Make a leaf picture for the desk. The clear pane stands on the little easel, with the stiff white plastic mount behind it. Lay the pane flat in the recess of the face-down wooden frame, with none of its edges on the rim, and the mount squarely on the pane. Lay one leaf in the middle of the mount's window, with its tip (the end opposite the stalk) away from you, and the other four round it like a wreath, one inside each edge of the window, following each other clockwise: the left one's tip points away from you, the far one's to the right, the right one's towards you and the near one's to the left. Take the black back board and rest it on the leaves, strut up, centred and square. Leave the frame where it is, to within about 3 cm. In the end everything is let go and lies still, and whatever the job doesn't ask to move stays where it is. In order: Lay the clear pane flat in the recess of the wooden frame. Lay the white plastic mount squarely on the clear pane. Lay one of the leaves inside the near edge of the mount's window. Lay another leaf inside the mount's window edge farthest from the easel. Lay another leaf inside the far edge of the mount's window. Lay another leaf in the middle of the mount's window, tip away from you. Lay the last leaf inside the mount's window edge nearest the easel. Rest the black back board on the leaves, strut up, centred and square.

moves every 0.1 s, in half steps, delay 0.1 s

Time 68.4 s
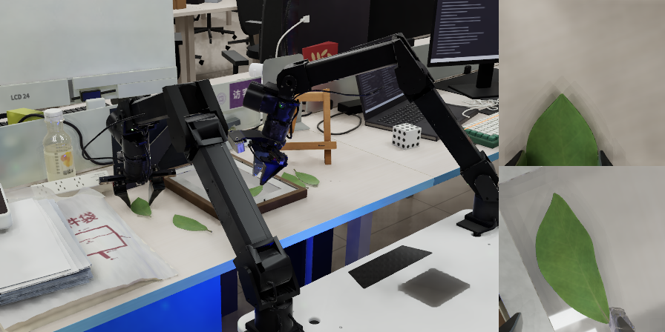C523 R508640573469595496474496596052 L439651564493596526596500528042

R504490520502528510500 L531460514500492500500
R511494518502528510500 L551466526502486501500
R511492518502530510500 L562462536503484503500
R507490519504530511500 L563466537503482503500
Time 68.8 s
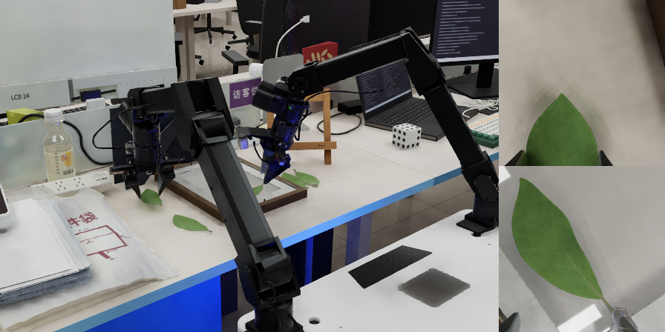C523 R511640575465594503492494599053 L446646567492597523594499533042

R508492521504530511500 L562472533502480501500
R511492521504530511500 L559474533502478501500
R504490514503520508500 L535480520503484500500
R502490515503522508505 L535486520502484501500
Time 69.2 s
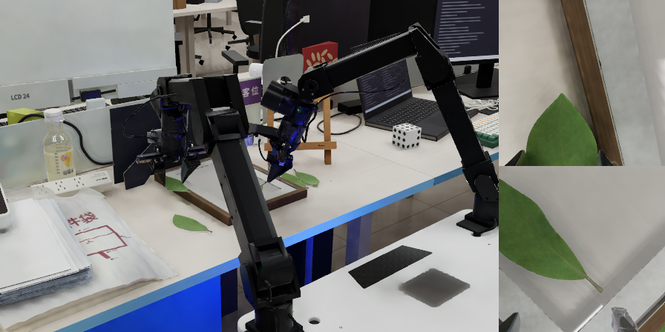C523 R514640578463592510509493599053 L458642574489597523591500542042

R508492515503526508505 L547488525502482501500
R512492516503530508500 L562486533502480501500
R504492514503520508500 L546490524501486498500
R505492515503522508500 L538498520500484500500
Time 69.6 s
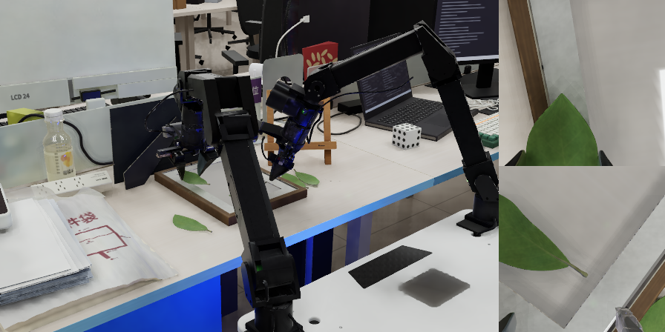C523 R517640579462591517524492597058 L469641579487597523587500550042

R512492516502528510500 L543504524499480502500
R514492517502528510500 L549504527500482503500
R514490520504534511500 L536500513500490500500
R517492523505540512500 L506494502502494501500
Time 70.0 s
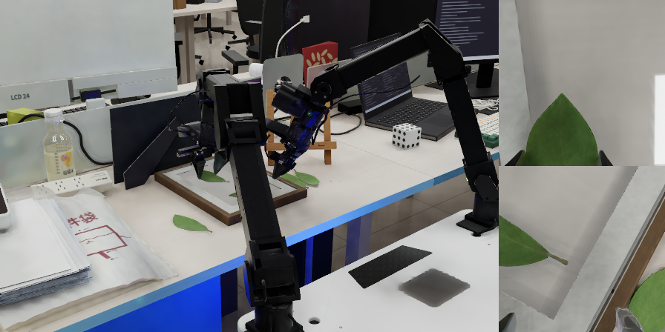C523 R520640581462590523539493592058 L478642584486597521582500557042

R521492524505544512500 L487492499
R521490524504546514500 L490492499
R523490525505546515500 L496492502
R523490525505546515500 L496492502
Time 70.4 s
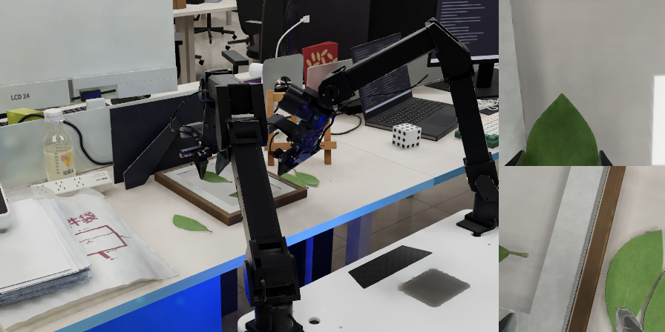C523 R525639584465587534562494578058 L478643583485597520581500559042

R513492519505530510500 L497492503
R511492518503526508500 L497492503
R512492516503528508500 L499492502
R514492517505528510500 L499494502
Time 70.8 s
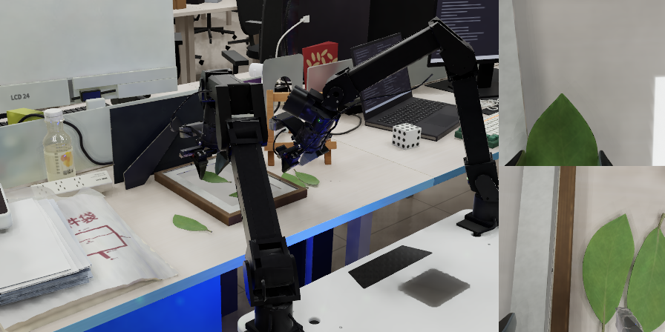C523 R528639587469585543578497562058 L477642584485597520581501559042

R511494512505520507500 L499496502
R509494514503518505500
R509494514503520505500
R514494515503522505500
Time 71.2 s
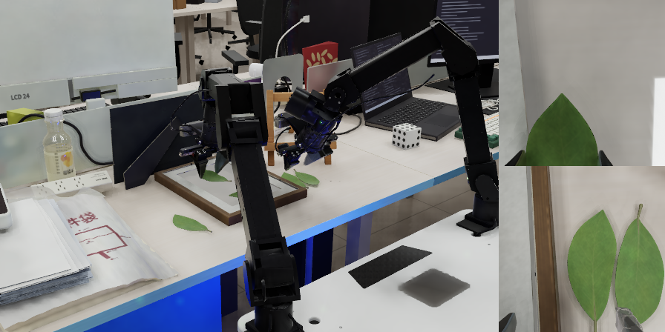C523 R530639588471584546584499554058 L477642584484597521581501559042

R515494516506524505500
R512494513505516504500
R508494509504508501500
R502494507
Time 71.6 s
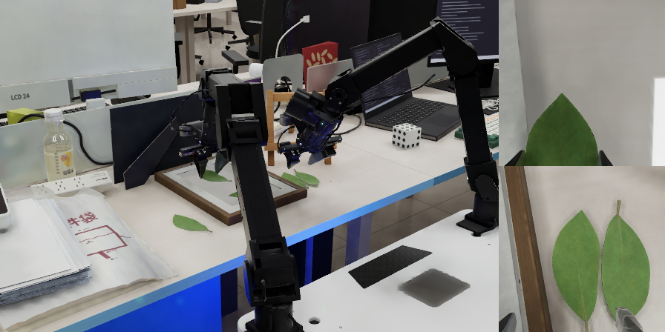C523 R532639590474583550589501545058 L477642584484597521581500559042

R502496507
R501494508
R501494508
R500496506
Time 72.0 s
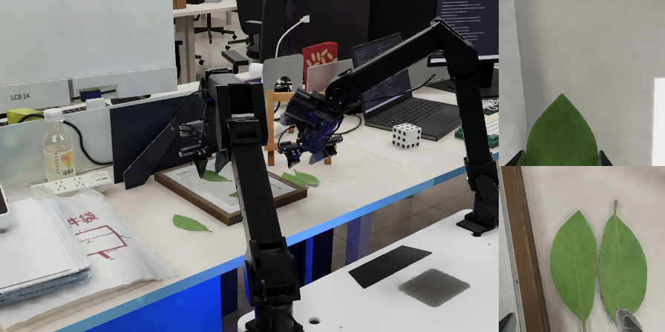C523 R533638590475583551590500544058 L477642584484597521581500559042

R499496504
R497496503
hold
hold
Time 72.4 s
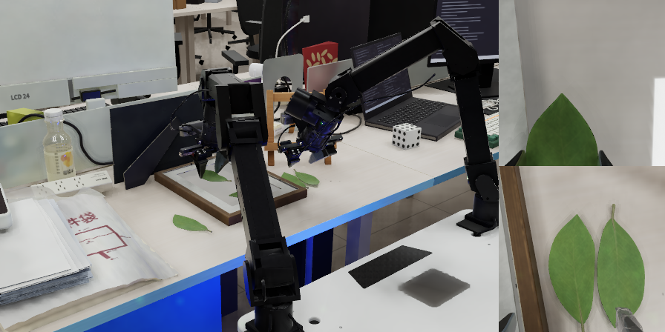C523 R533638591475582551590500544058 L477642584484597521581500559042

hold
hold
R503520521490506496490 L500522500
R506542545483510493490 L498544499
R512560550475512489485 L498540499
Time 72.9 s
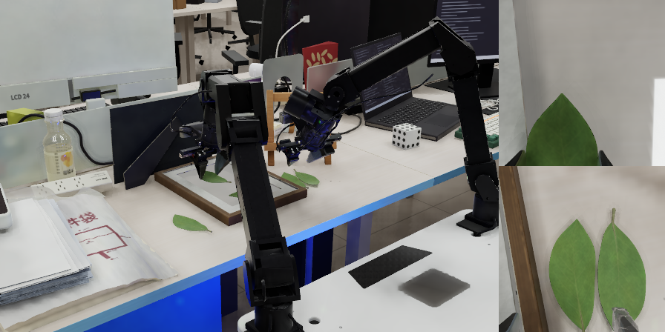C523 R532640595478584549592501540049 L477646583484597520581501559042

R510562540474508488489 L499520502
R503554518481504494494 L499504504
R503550503490500496500
R498534493493498499500 L501500498500500500514
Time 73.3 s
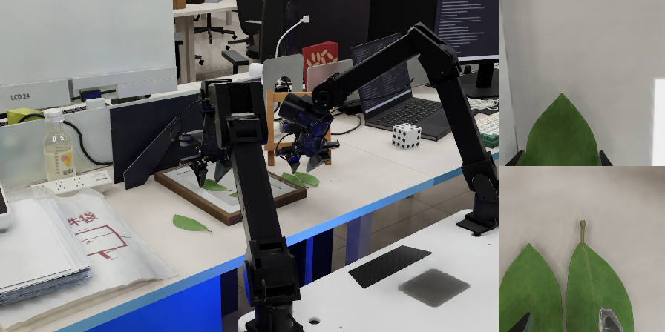C523 R534649602485590542594500534039 L477648584484596521581500559042

R497522495 L501502498498500499508
R498516496
R500518494 L500504497
R508518497496498499506 L501478487499498502500
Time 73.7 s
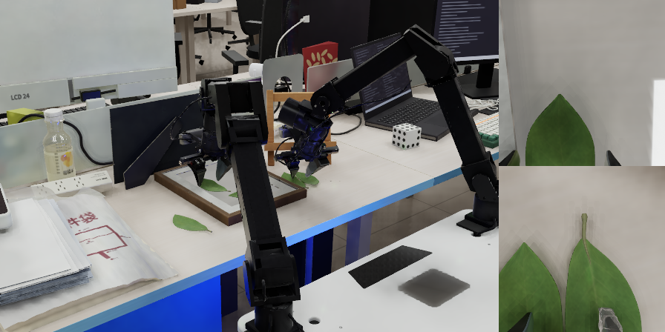C523 R534652602484590541594501534039 L477647584484596522581500559050

R517516499497498497506 L501450477502496501500
R518516495495496496500 L500450482
R524518494494498495509 L498468463505494504505
R525518495494498495509 L497492436505490507505
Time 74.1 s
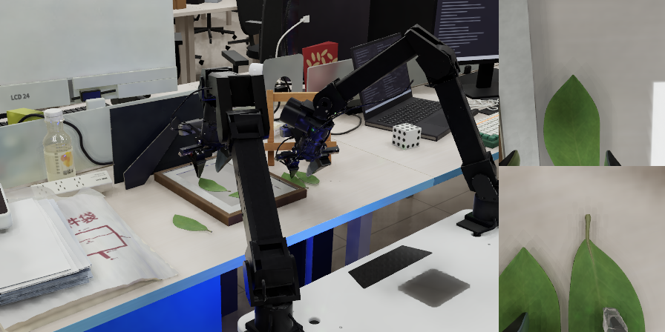C523 R534652603482589542594502535045 L477641580483596522580500560051

R528518495492498493505 L495488432511486509500
R528518495492498493508 L493484441515486510500
R527518494492498493508 L492490440515486510500
R525518493491498495505 L492494437513486509500
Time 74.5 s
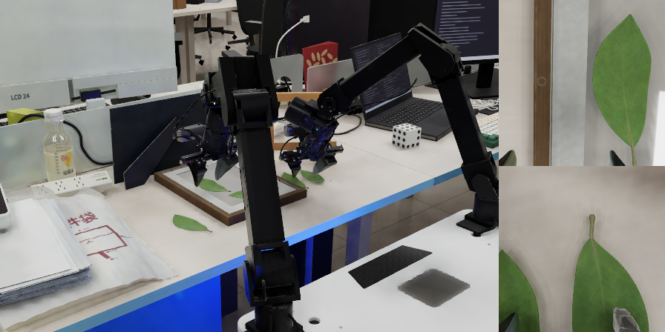C523 R537652604483589543594501535057 L477639565477594524575502566054

R519516490493498496500 L492492437513486509505
R513516488493498496500 L493492435513486509505
R512516486493498496500 L494494434512486511500
R511506488493498496500 L494494434512486511500
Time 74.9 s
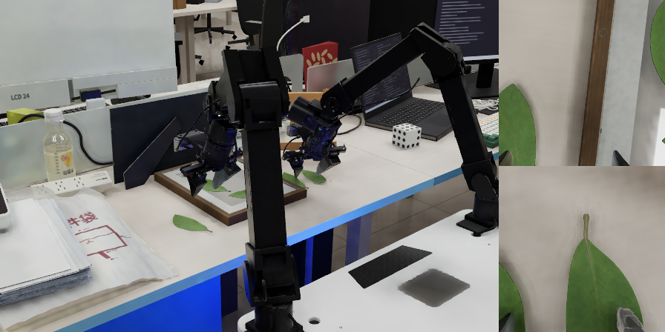C523 R539652605483589543594501535059 L476638551469591527569502572058

R511496488493496496500 L493494432512486511500
R509488487493496496500 L493494432512488511500
R497470470503494500500 L493496462508492507500
R487458460510492504500 L495498493504496501500
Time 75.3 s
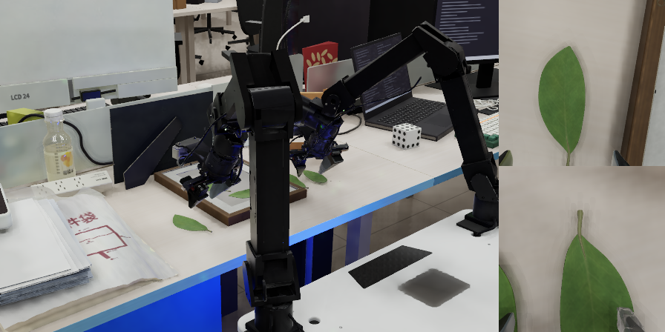C523 R540650604484590541594500535059 L476637537462587530564501577058

R484462457512490505500 L496500505
R497482476506496502500 L499502502
R497486482506498502500 L500502503
R495484482507496504500 L502502504
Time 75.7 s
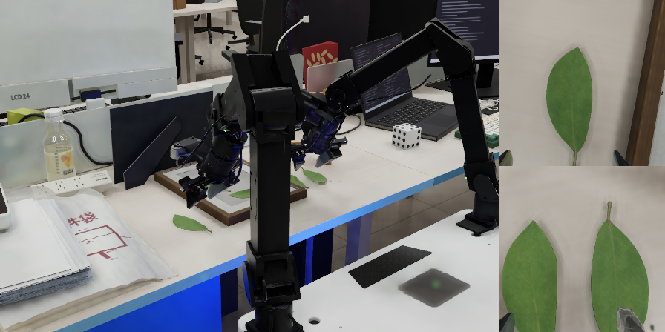C523 R538644598480587546592500540059 L475637536461587531563501578058

R492482479507496504500 L503502503
R493484483506496502500
R496488486
R498490487504498501500
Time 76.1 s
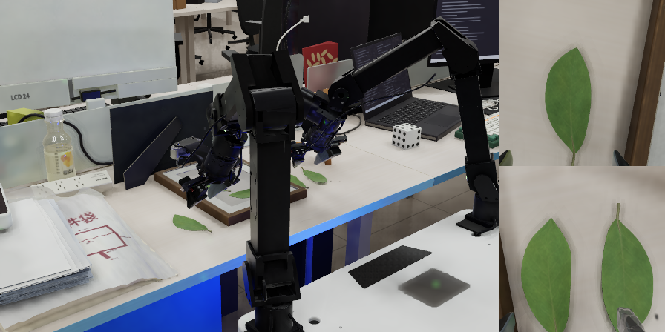C523 R536640595477584549591501542059 L475637537461587531563500578058

R501492487
R498490487504498501500
R499492489
R499496492
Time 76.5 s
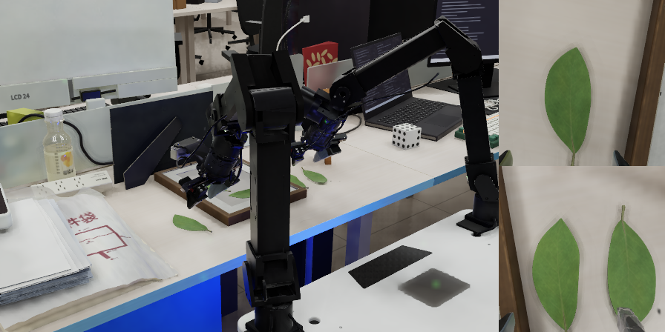C523 R535638593475582551590501543059 L475637537461587531563500578058

R502500494
R503502497
hold
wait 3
R495510506500498500485 L485524511
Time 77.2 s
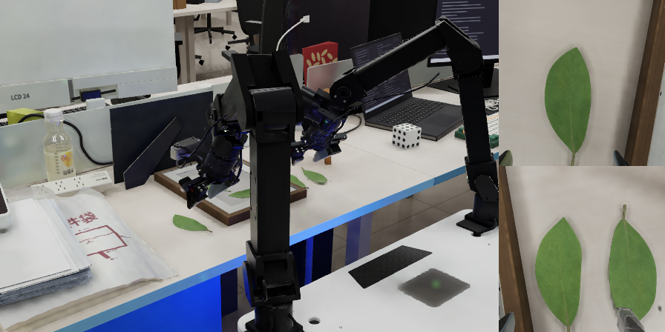C523 R535638592475582551590500543059 L475637537461587531563500578058

R488518514500498500485 L470548522
R488516511500498500492 L473540519
R487518512500498500484 L477538517
R480520517499498502485 L474546520
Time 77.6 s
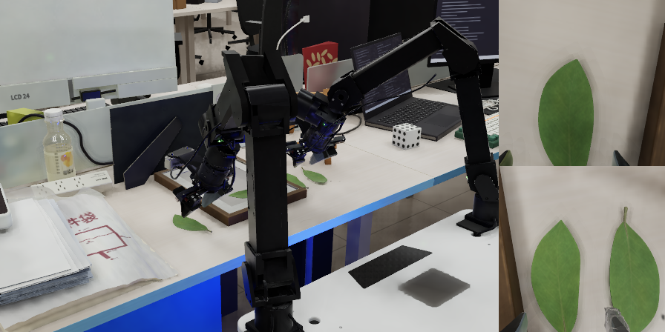C523 R535640594476582552590500543042 L471644540461587531562500578058

R476526519499498502477 L478550516
R476526519499498502484 L486542509
R474524520499498502477 L496528505
R476524519499498502484 L499520502
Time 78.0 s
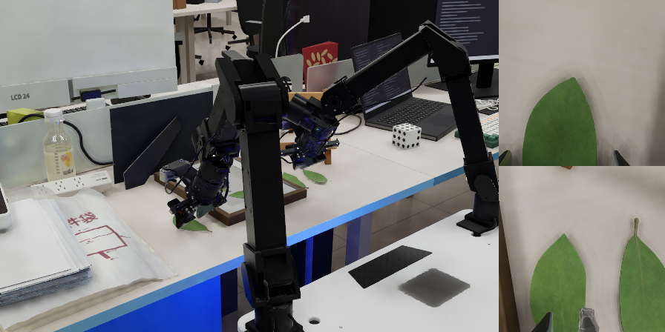C523 R531644598476582552590499543011 L468652543461587531562500578058

R482526511 L501516496499502502490
R489530504 L504516493496502499490
R493530499 L508516491495502496483
R496532499 L509516492495502493487
